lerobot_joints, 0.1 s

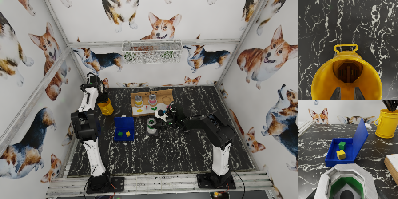R joints 32 114 56 33 -61 -24, 325 38 104, -3 98 -21, 100 4 1, 54. L joints 7 124 114 -57 1 0, 506 382 127, 38 6 -92, 15 -99 0, 19. Camera -119 58 878, 64 -1 -77, -3 -100 -1
{"right_j1.pos": 31.7, "right_j2.pos": 114.3, "right_j3.pos": 55.9, "right_j4.pos": 32.7, "right_j5.pos": -60.9, "right_j6.pos": -23.9, "right_grip.pos": 59, "left_j1.pos": 7.4, "left_j2.pos": 123.6, "left_j3.pos": 113.8, "left_j4.pos": -57.5, "left_j5.pos": 1.1, "left_j6.pos": 0.1, "left_grip.pos": 21}

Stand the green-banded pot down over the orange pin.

{"right_j1.pos": 31.6, "right_j2.pos": 118.8, "right_j3.pos": 54.6, "right_j4.pos": 39.0, "right_j5.pos": -61.1, "right_j6.pos": -24.0, "right_grip.pos": 47, "left_j1.pos": 7.9, "left_j2.pos": 124.3, "left_j3.pos": 125.9, "left_j4.pos": -65.8, "left_j5.pos": 4.9, "left_j6.pos": 6.4, "left_grip.pos": 20}
